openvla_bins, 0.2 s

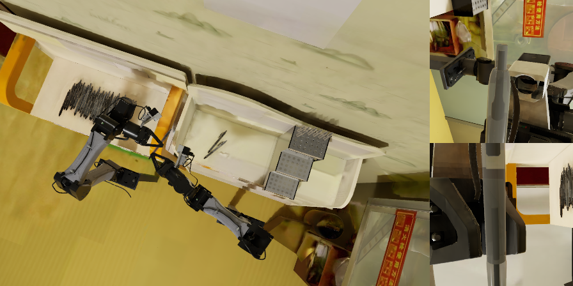R -229 48 1200, -71 -68 17, 7 18 98, 10. L -210 5 1202, 86 45 25, 27 2 -96, 19. Camera 1508, 0 -14 -99

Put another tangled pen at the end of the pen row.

128 128 128 128 127 128 9 128 128 128 128 128 128 6
